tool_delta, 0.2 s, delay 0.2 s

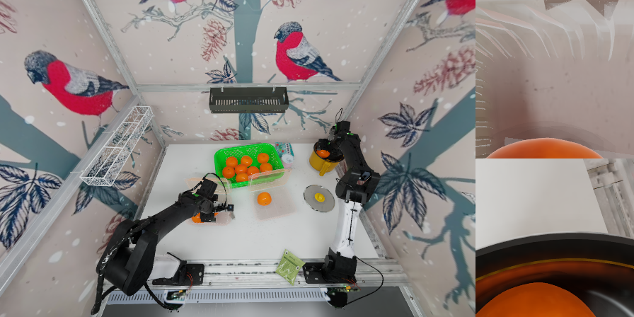R 526 700 653, 15 84 53, 96 0 -28, 86. L -128 767 307, 14 96 25, -5 26 -96, 79. Camera 804, -1 77 64, 100 1 0

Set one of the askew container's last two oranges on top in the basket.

R498500504500500498501 L497496503501497501479
